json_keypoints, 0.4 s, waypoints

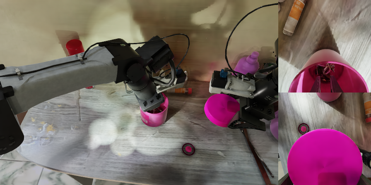R 271 -321 146, 5 36 -93, 98 -20 -3, 88. L 326 -122 77, 13 -31 -94, -91 -41 1, 16. Camera 3 -113 595, 57 7 -82, 7 -100 -4
{"right": {"points": [265.5, -364.2, 257.7, 218.3, -310.3, 147.4, 323.7, -331.9, 144.2]}, "left": {"points": [310.3, -84.5, 189.5, 309.7, -129.3, 76.7, 342.6, -114.6, 76.5]}}

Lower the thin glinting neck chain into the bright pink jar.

{"right": {"points": [265.3, -364.0, 257.7, 237.7, -314.2, 146.8, 303.8, -327.7, 144.8]}, "left": {"points": [307.1, -77.9, 240.0, 308.1, -126.0, 128.5, 341.4, -110.9, 128.3]}}
